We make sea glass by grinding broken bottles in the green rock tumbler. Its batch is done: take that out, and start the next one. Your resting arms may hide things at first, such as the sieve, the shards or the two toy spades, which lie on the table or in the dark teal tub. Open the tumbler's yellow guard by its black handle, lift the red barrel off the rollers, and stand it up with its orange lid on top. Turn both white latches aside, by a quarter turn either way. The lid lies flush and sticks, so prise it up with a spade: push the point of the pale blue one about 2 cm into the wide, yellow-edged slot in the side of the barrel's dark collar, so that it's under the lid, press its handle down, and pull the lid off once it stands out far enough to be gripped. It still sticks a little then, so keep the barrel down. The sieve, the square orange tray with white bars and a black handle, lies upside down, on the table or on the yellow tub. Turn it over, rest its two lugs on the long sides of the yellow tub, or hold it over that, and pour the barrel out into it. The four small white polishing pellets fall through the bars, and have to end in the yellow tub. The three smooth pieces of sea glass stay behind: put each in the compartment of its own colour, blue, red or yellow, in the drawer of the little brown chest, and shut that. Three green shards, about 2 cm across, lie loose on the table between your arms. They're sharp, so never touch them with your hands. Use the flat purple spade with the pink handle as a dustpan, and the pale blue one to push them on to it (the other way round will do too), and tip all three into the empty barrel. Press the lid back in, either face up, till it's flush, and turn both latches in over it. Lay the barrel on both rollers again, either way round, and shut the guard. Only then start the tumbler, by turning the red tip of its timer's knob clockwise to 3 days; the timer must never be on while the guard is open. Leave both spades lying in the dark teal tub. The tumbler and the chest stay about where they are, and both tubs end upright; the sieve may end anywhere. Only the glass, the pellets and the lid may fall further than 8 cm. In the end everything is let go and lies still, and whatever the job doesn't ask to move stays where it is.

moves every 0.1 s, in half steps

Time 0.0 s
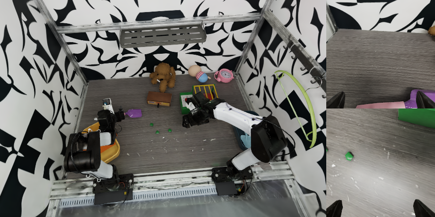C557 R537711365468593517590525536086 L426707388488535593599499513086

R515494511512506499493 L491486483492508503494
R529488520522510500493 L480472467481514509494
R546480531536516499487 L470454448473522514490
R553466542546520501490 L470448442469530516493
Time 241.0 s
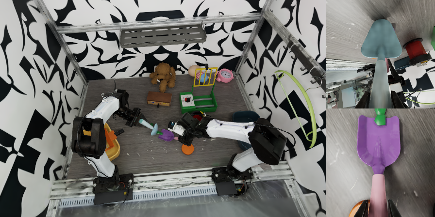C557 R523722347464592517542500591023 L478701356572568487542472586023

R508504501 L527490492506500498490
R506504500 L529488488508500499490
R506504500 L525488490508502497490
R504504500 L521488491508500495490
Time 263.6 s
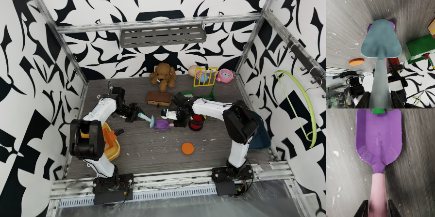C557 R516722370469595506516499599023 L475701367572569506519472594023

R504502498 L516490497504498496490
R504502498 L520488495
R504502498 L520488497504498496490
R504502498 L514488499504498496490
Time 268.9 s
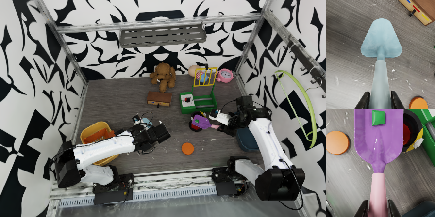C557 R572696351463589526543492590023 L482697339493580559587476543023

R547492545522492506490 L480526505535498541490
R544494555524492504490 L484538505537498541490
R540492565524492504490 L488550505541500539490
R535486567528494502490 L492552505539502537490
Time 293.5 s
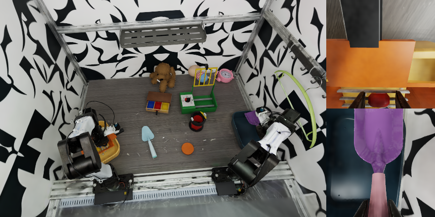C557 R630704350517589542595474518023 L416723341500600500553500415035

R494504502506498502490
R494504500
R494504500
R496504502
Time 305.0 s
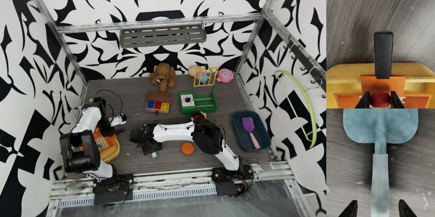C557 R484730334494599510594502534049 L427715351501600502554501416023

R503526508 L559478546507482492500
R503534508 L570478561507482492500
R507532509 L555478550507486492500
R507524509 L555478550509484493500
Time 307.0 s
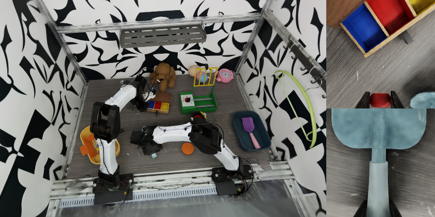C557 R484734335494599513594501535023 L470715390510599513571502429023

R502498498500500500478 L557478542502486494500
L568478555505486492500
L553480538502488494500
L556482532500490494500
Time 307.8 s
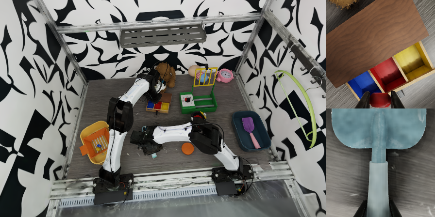C557 R484734335494599513594501535023 L488717407514597518576501435023

L518526501498492498500
L514528503500494498500
L510526501
L508522503
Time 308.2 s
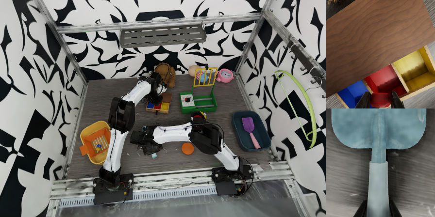C557 R484734335494599513594501535023 L488723406514598517577500437023

L508508505
L508498503
L510492503
L508490499
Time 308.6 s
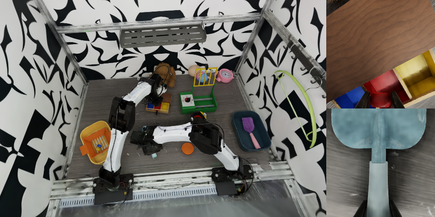C557 R484734335494599513594501535023 L489725407514597518577500437023

L508490499502498500514
L506490498502498500509
L504490498
L504490498
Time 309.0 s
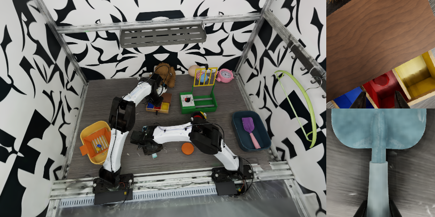C557 R484734335494599513594501535023 L489725407514597518578500437032

L502490500
L500490500
L498490502
L494460500
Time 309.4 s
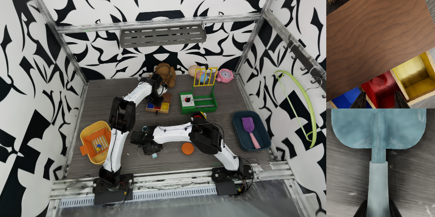C557 R484734335494599513594501535023 L490725406514597517578500437032

L492432495500498500500
L494430496
L473436480502490498500
L451454454498484500500
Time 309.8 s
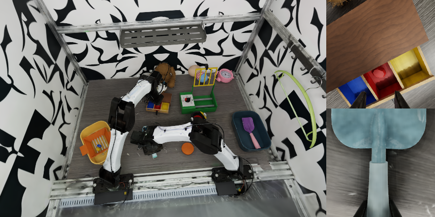C557 R484734335495599513594501535023 L489719404513598516579499439032

L438460441496480500500
L431462451500474500500
L427468459502472498500
L429474457502472500500
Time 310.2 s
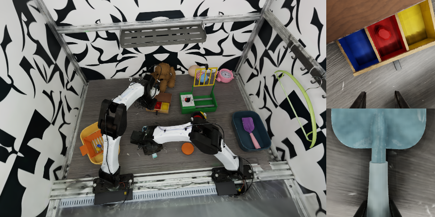C557 R484734335495599513594501535023 L478716393511599513586498448032

L429476457502472500500
L431476457502472500500
L431478455502474500500
L429478453500474500500
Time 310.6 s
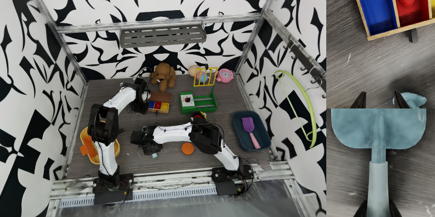C557 R484734335495599513594501535023 L468715384508599512592497460032

L429480451500474500500
L429482451500474500500
L429484449500474502500
L430484447498474502500
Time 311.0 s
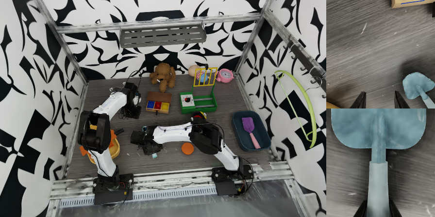C557 R484734335495599513594501535023 L457713375507599510596497473032

L430486447498474502500
L428486443496474502500
L428488439496474502500
L430488437494474502500
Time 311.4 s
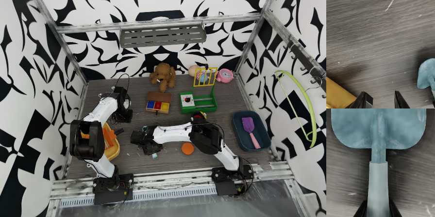C557 R484734335495599513594501535023 L446712367505599511599496486032

L431490433492474503500
L429490431492476503500
L431492429490476503500
L429492429490476503500
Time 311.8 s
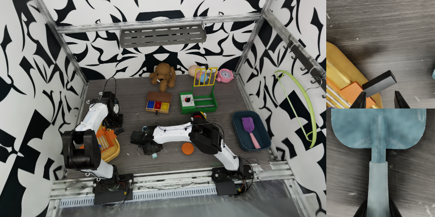C557 R484734335495599513594501535023 L435711357503600509600497502032

L431492429490478503500
L433494427490480503500
L435494425490482501500
L437494427490484501500
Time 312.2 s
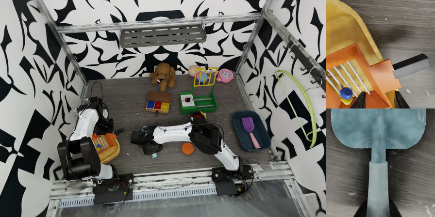C557 R484734335495599513594501535023 L424710348501600507599498517032

L445494432490486501500
L460494443490492501500
L469496452490496501500
L475496458490498501500
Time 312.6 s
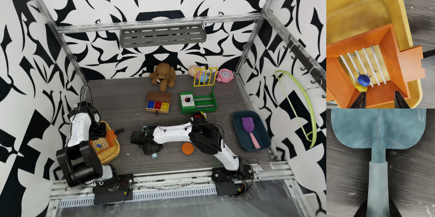C557 R484734335495599513594501535023 L417709342500600505597499525032

L477498460492498499500
L481498463492498499500
L484498467494498500500
L488498471494500500500
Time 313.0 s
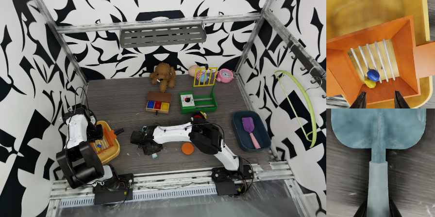C557 R484734335494599513594501535023 L413709338500600503596499529032

L488498471494500500500
L488496471494500500500
L490498471494500500500
L496498476494500500500
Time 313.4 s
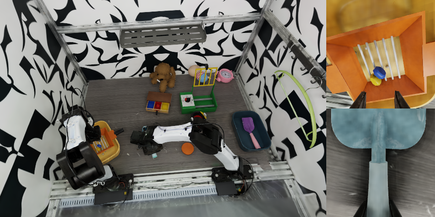C557 R484734335494599513594501535023 L411709336499600503595500531032

L499498480494502500500
L501498484494502500500
L501498484
L501498486
L501498486
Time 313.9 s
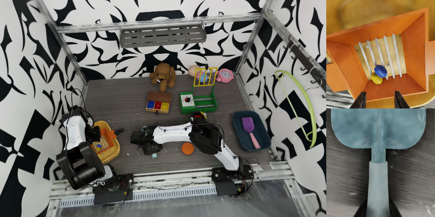C557 R484734335494599513594501535023 L411709335499600501595500531032

L501498488
L501498492
L500498494
hold
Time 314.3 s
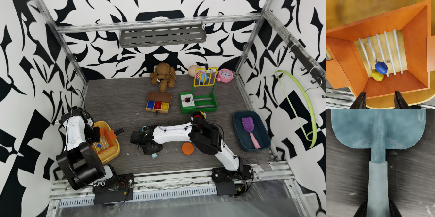C557 R484734335494599513594501535023 L411708334500600500595500530032

hold
hold
hold
R502470500 L500508502500512500500
R504440500 L500514502500522500500
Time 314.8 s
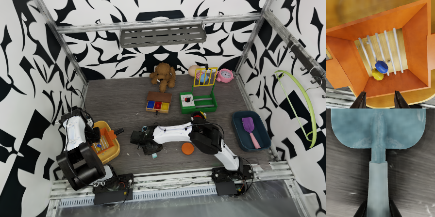C557 R484733335495599513594501535023 L411709334500600499596500528032

R504438500 L500514502500520500500
R518428503498502502490 L497516508502524500500
R540432501498504498490 L495518510504526500500
R558432500496504494490 L495522510504532500500
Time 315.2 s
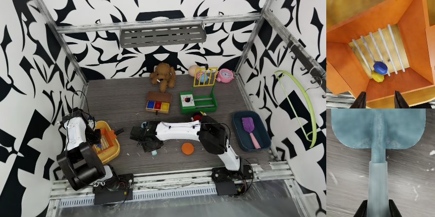C557 R485721335491599514594504535023 L411711333500600499599500516032

R550456500497504492490 L495516510504524500500
R560464498495504490490 L495516514504524500500
R570470497493504487490 L495518514504526500500
R582460498493506487490 L497522512502530500500
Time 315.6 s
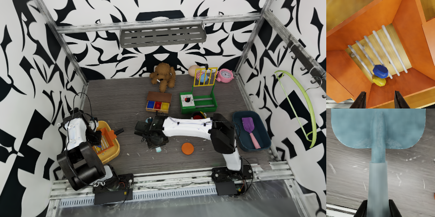C557 R492712336491599513595504532023 L411713333500600500600500504032

R566464499495504492490 L497520510500524500500
R568466499495504492490 L497520512500524500500
R577474495495504492490 L497522512502526500500
R590476496493504489490 L499524510502530500500
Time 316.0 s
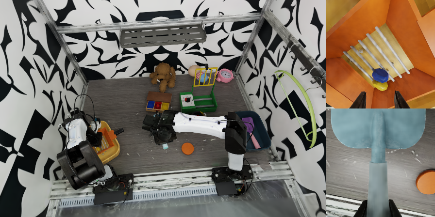C557 R502704337492599512596505528023 L411715333499600500600501492032

R574480497495502490490 L499520510502524500500
R574482499495502492490 L497520512502520500500
R578490498493502489490 L497524512500516500500
R594492497491504489490 L499528510500514498500
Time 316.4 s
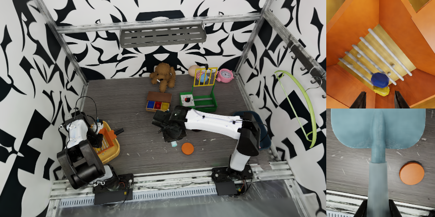C557 R513699338492599512597505525023 L411717333499600500598501483032

R576492497493502489490 L499524510500510498500
R576494497493500491490 L499524510502506500500
R580500498493500491490 L497526512
R594502497491502489490 L499530510
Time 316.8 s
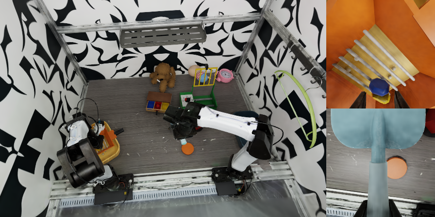C557 R525696339493599511598504521023 L411720333499600500598501480032

R577502495493502491490 L499524510
R573504495493500491490 L499516512
R579512494493500491490 L499510512
R592514497491502489490 L499508510
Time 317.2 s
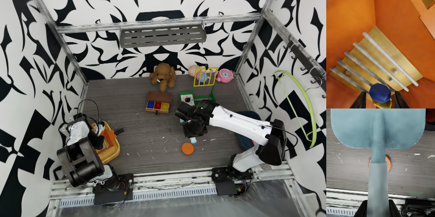C557 R537695340494599510599504516023 L410722334499600500598501480032

R575510495491500491490 L501508508
R573510495491498491490 L501508508
R577514493491498491490 L502508506
R591516494489500491490 L500504504
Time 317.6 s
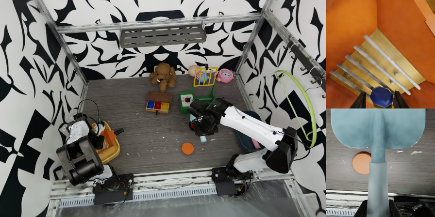C557 R550694341495599510599503512023 L410723334499600500598501480032

R573512493490498493490
R569512491490496493490
R573514491488494493490
R587516492486496493490
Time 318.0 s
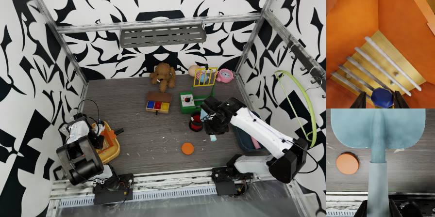C557 R562694342497600509600503507023 L410723334499600500598501480032

R569514493488496493490
R565516491488492495490
R569518491486492495490
R585518494486496495490
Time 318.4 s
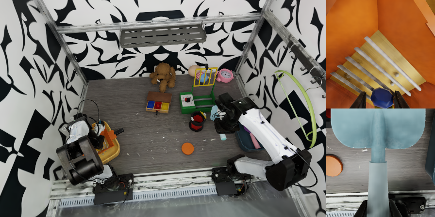C557 R575695343499600508600501502023 L410723334499600500598501480032

R563516490488492495490
R559518490488488497490
R563522492488490499490
R581524496486496499490
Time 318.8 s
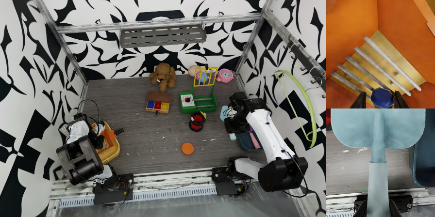C557 R587696344501600506600499497023 L410723334499600500598501480032

R559522494488492499490
R554524500490488501490
R560530502488488501490
R578534506488494501490
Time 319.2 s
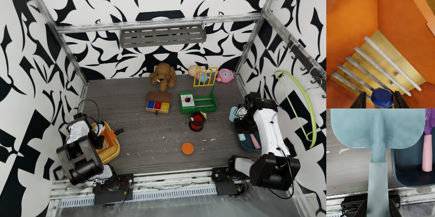C557 R599697343502600504600498494023 L410723334499600500598501480032

R558530506490492501490
R556534508492490503490
R560538508492490503490
R566542507492494503490
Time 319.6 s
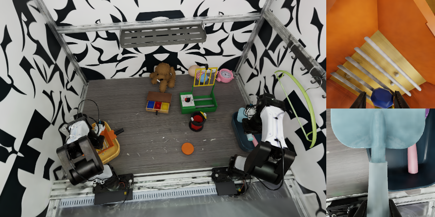C557 R610701344503600501600497492023 L410723334499600500598501480032

R556540506492494503490
R544536507494492504490
R536534507494492504490
R532532504494494504490
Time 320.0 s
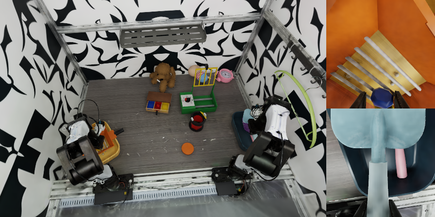C557 R618704345504600500600496492023 L410723334499600500598501480032

R526530502494494504490
R520528501494496506490
R516528501494496506490
R512526499494496506490
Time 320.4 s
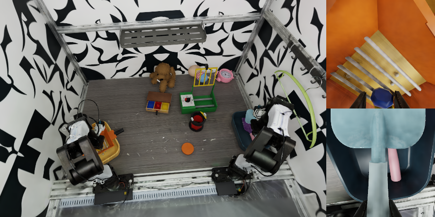C557 R622706346505600500600496492023 L410723334499600500598501480032

R512526499494496506490
R512526499494498506490
R508524499493498508490
R502522498493498508490
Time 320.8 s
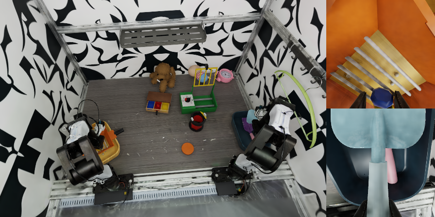C557 R624707346505600500600495491023 L410723334499600500598501480032

R498518498493496508490
R496516498493496508490
R496516498493498508490
R496516498493498508490
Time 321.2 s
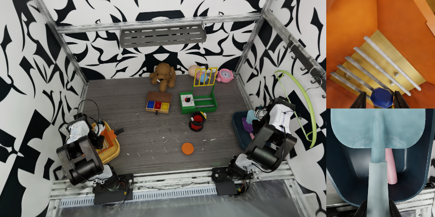C557 R624708346504600499600496492023 L410723334499600500598501480032

R496514498496498506490
R496508498
R496504498
R496504498
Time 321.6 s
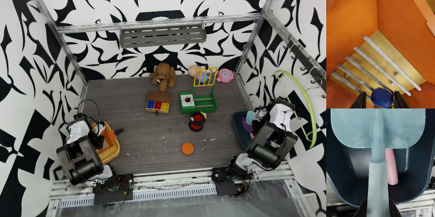C557 R624709346503600498600497493023 L410723334499600500598501480032

R496504500
R496502500
hold
hold
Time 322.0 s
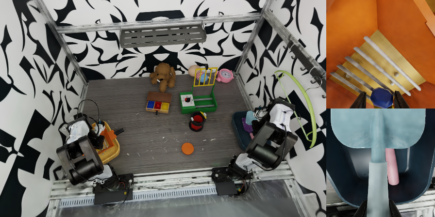C557 R624709346502600498600498493023 L410723334499600500598501480032

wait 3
R498524500 L500500500500500500495
R498546502 L500500500500500500495
R496562504 L500500500500500500494
R501560510 L500500500500500500494
